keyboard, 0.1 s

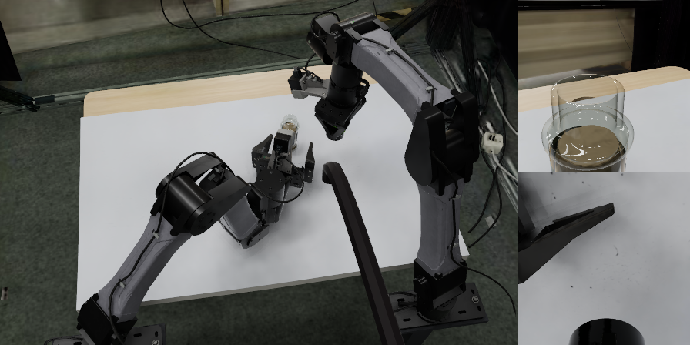R 166 888 718, 0 100 -1, 55 0 83, 41. L 77 992 753, 29 0 96, 96 -3 -29, 89. Camera 1043, 1 83 56, 100 -1 0

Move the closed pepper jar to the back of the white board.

R> x41 L> f3 w4
